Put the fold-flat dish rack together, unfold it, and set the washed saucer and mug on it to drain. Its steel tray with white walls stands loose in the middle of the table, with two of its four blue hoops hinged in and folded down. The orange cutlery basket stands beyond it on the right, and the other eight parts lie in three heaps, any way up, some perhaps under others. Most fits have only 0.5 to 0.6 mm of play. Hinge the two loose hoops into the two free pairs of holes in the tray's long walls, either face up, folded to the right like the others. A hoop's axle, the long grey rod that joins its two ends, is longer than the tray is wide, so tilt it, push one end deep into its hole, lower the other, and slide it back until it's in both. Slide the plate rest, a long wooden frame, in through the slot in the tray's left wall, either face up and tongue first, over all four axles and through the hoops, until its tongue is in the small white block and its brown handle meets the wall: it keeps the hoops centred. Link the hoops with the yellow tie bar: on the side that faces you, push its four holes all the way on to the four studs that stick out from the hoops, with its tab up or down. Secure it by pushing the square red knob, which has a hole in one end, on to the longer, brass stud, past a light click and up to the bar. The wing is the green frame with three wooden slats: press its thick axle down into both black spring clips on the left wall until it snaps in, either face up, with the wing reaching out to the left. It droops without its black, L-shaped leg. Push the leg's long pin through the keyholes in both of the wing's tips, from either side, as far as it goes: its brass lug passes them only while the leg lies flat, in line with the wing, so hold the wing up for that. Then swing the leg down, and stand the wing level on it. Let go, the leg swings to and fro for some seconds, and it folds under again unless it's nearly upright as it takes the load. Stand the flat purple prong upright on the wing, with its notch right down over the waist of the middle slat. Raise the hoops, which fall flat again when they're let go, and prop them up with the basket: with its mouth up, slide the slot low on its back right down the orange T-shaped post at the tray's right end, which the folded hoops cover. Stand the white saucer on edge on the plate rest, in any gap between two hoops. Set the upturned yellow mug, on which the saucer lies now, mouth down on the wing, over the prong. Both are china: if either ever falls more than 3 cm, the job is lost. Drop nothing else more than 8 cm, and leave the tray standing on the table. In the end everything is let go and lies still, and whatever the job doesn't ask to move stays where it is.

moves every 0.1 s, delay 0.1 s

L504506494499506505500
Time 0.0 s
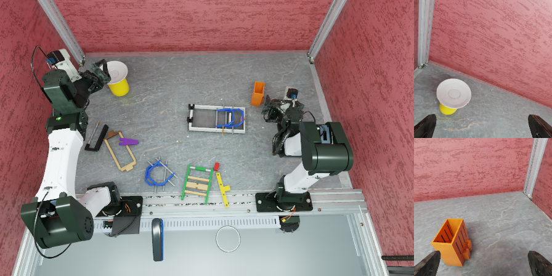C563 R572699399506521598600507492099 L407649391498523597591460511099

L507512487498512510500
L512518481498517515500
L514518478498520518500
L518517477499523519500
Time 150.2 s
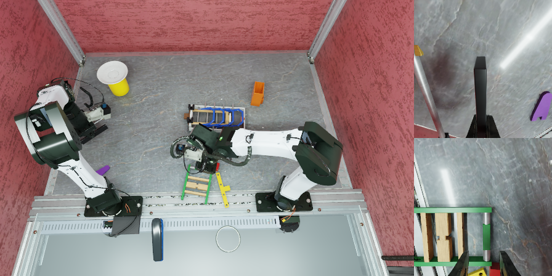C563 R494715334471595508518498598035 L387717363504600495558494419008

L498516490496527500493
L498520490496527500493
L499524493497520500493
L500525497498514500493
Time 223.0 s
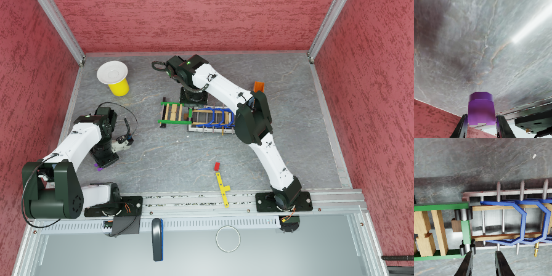C563 R490702390507599513599494491026 L404716335466594494561517422030

R525442499503505504500 L519495525521490505490
R521452498503504504500 L516495523519492504490
R516466495501502502500 L518494526521491503490
R510478492 L521492530525491502490
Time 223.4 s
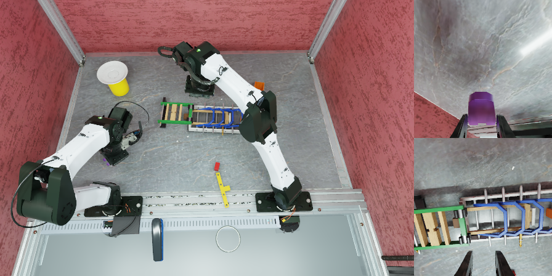C563 R496690393505599515599497485026 L411715341463592508564532430030

R506482493 L527490535528491501490
R504484495 L529488538530490499490
R503484496 L528487539531489496490
R502484497502500503500 L529487540531489495490
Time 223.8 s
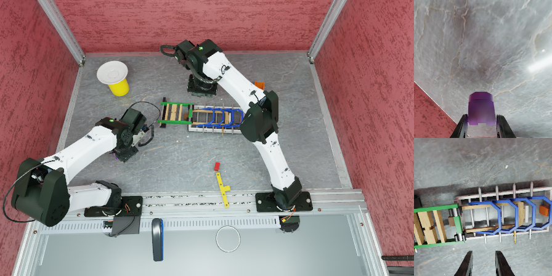C563 R498690392507599514599495485026 L420713348462588527565546440030

R501485498502500503500 L529488540531490493490
R500489498502500503500 L530487540531490492490
R499496499 L530486540530491490490
R498502500 L531487539530491488490
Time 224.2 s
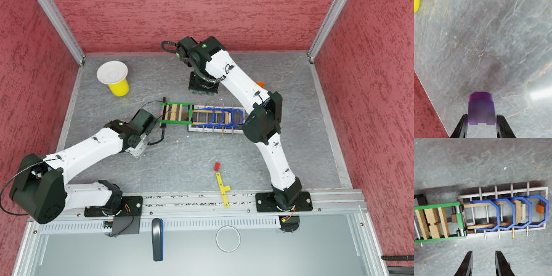C563 R498685391504599517599499485026 L428710356465583544570554454030

R498506500 L531487539529492487490
R499506501 L531488538528492486490
R499506501 L530489536527493484490
R499506501 L530489535526493483490
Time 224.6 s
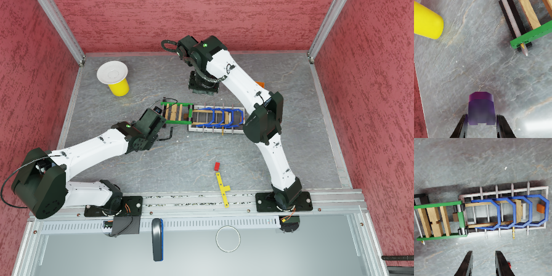C563 R498684391503599516599499485026 L437707365471574561578555470030

R499505501 L531488534526494482490
R499505501 L532487535526495480490
R499504501 L532486534525495479490
R499503501 L531485533524495478490
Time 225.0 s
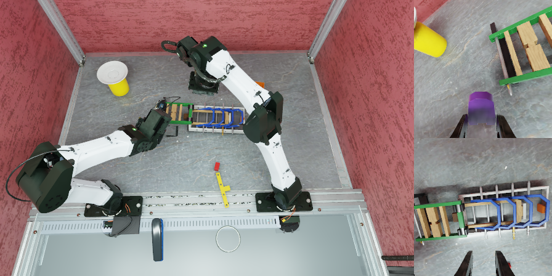C563 R498685391503599516599499485026 L446705374481564575587546483030

L533483533523496476490
L533483531522497475490
L531483531521497474490
L531482530520498473490
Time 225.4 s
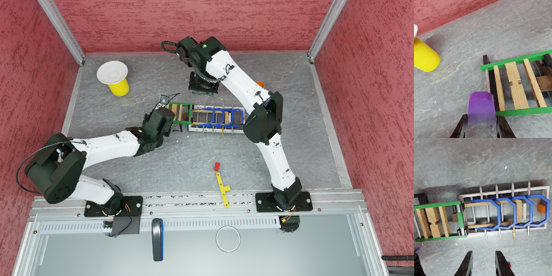C563 R498685391503599516599499485026 L454703383490553584595531492030

L524485522516499479490
L521488519515500479490
L519492517513500481490
L519496517512500481490
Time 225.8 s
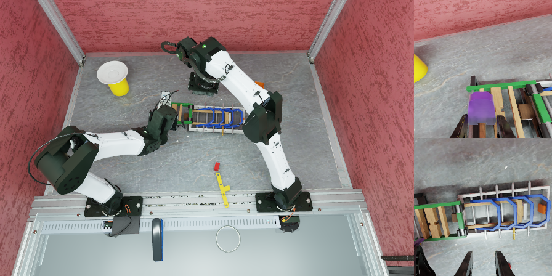C563 R498686391504599516599499485026 L460701388497545589598518495030

L514495512510500486490
L509496508508499489490
L505498505507499492490
L503504504505499494490
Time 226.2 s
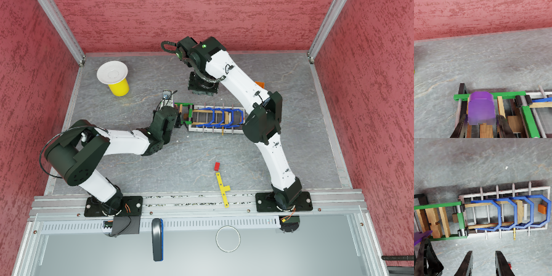C563 R498686391503599516599499485026 L464701391502539592600508495030

L501508502504499495490
L501507502504499495490
L501506502504499495490
L501504502505499495490
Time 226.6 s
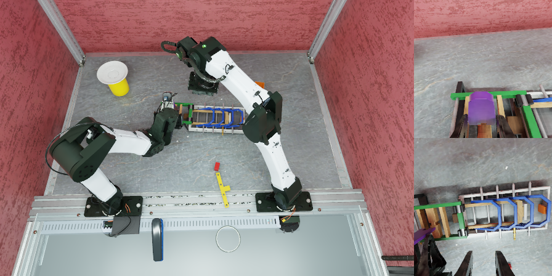C563 R498686391503599516599499485026 L464705391502539592600508495030

L501502502504499496490
L501500502504499496490
L501498502504499496490
L501497502504499496490
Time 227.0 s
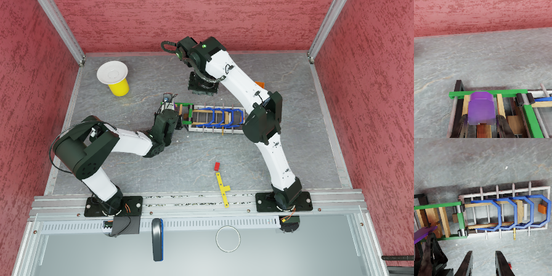C563 R498686391503599516599499485026 L464706391502539592600507495030

L500498502504499496490
L500499502504499496490
L500499501503499497490
L500497501503499497490
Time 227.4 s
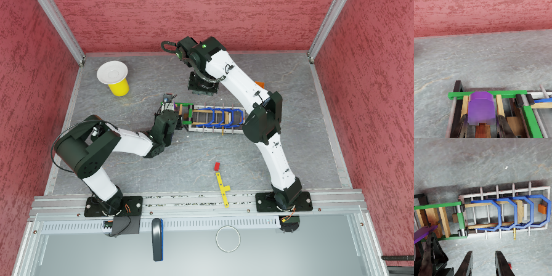C563 R498686391503599516599499485026 L464707391502538593600506495030

L500494502503499498490
L499496501
hold
hold
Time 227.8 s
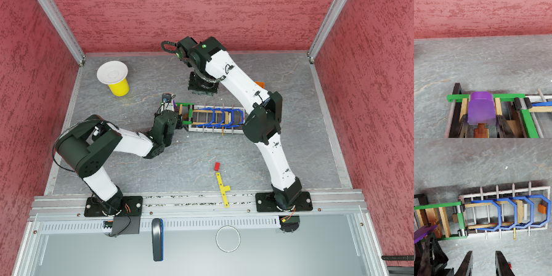C563 R498686391503599516599499485026 L465705392503535594600504496030

hold
hold
hold
hold
